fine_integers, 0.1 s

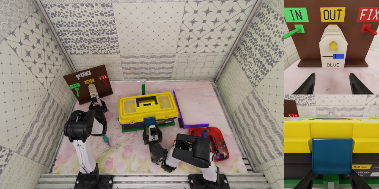R 266 -5 111, 99 14 -2, 14 -99 1, 62. L 466 365 94, 91 40 -11, 40 -92 -1, 59. Camera -107 29 895, 62 2 -78, 0 -100 -2
26566,-502,11109,-21789,-1586,-21289,6157,46605,36461,9396,-21048,-4330,-18861,5931

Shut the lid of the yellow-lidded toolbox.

26823,-385,11124,-21770,-1454,-21297,5592,46602,36461,9383,-21054,-4352,-18868,6001
